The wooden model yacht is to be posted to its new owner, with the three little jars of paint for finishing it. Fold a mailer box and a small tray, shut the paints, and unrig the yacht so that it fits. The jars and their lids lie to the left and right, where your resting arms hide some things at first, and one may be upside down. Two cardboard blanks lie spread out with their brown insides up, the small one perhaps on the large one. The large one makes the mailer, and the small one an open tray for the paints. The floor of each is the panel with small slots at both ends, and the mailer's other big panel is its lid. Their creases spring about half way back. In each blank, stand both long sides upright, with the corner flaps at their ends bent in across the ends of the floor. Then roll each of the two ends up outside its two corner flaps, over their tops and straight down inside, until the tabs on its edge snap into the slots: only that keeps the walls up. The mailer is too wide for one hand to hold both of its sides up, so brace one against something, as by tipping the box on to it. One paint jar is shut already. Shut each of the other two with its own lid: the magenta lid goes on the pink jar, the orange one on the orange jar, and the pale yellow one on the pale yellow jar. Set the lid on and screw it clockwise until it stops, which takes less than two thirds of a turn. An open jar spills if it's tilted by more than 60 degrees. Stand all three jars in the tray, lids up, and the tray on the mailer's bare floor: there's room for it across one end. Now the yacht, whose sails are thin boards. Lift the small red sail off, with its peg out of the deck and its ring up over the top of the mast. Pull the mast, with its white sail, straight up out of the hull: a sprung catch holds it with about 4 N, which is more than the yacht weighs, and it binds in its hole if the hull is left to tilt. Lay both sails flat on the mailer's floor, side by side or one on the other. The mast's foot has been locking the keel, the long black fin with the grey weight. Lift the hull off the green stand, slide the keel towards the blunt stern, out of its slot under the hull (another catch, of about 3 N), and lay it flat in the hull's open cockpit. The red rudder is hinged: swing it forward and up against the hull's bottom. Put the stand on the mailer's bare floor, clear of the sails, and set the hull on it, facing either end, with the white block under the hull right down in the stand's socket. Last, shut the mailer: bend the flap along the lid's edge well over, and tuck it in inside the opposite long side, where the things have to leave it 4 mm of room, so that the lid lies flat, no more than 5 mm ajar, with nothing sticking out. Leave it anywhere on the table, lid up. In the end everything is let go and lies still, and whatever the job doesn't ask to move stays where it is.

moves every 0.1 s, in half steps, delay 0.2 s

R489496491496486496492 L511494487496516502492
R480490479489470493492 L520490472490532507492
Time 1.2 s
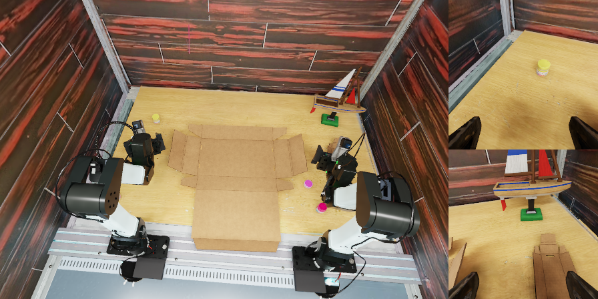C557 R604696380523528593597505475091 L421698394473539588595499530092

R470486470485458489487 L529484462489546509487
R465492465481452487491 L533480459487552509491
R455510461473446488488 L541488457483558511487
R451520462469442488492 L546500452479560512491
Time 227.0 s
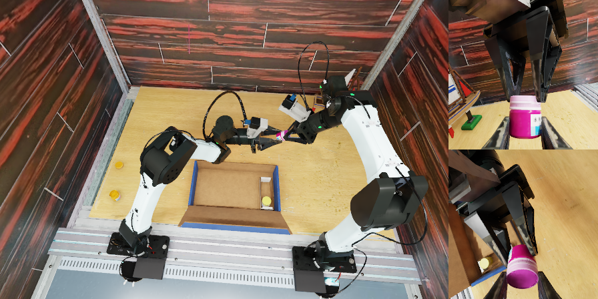C557 R552662370445581521551513585032 L549665372598484488491519402031

L498504504504496500490
L498504502
L498504502
L498504502
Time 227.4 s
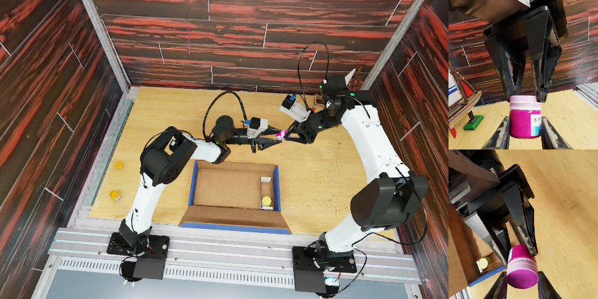C557 R552662370445581521550511586032 L549665372598484488492521403031

L498504500500498502524
L498504500500498502524
L498504498498502502517
R504494504 L495508490496508504500
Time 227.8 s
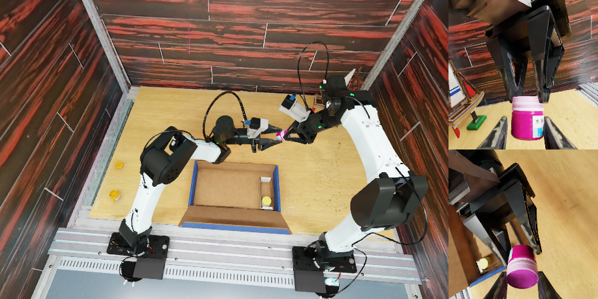C557 R552662369445581520550513586032 L550664373598484491495523403045

R504494504 L495508490496508504500
R504494504 L495508490496508504500
R504494504 L497508488496508504500
R502494504 L497508488496508504500
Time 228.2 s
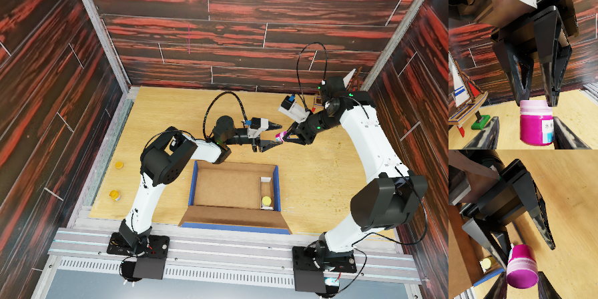C557 R551663369445581520551514585032 L550664373598483492496523403054

R500494506 L471512494496506504500
R500494506 L444516500496504502500
R501494508 L422516504
R501494508 L413510513
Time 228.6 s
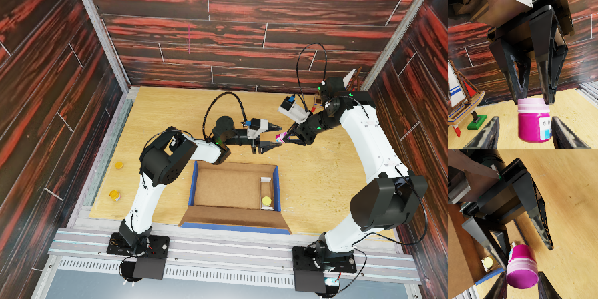C557 R551663368445581518551515585032 L548666372598485490493522403054

R501494508 L410506509500500498500
R500494506 L412504503500498500500
R500498506 L411506497496498500500
R502500506 L438502497
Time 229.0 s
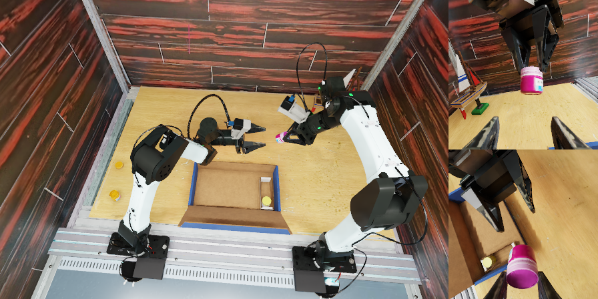C557 R551662368445581519550514585032 L534669374599486492495519402054

R502500504 L438508497488490505500
L432518497479482512500
L446514498481484512500
L441516513477478512500
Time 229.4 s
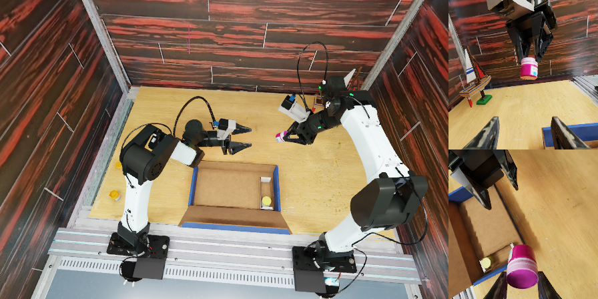C557 R552662369445581520550513585032 L523670374599488496498514401054

L437532517471472516500
R493526485493506488490 L423548514462468521500
R486552471486512477490 L417546516462466523500
R488556471484512475490 L441538517471474518500
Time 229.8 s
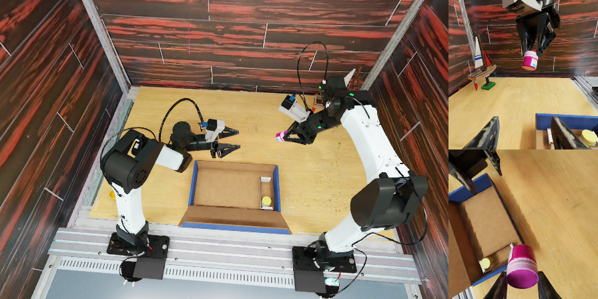C557 R552662369445581520550513585032 L512671373600494507507503400054

R487562465483518467490 L441544515469474518500
R493564466485522463490 L437552513465474521500
R502556470487522467490 L445550510469476518500
R500560468485522465490 L438546509469476518500
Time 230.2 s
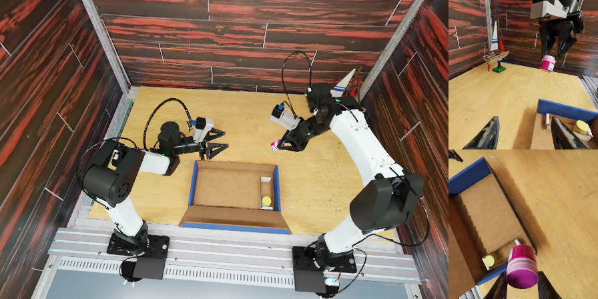C557 R548670365454587514553515583032 L502673374598503521521490403054

R502562468487526461490 L434552507467474521500
R504554474489524465490 L442550504469478518500
R499564466485524463490 L438548503469478518500
R502570468485526459490 L434554501463476521500
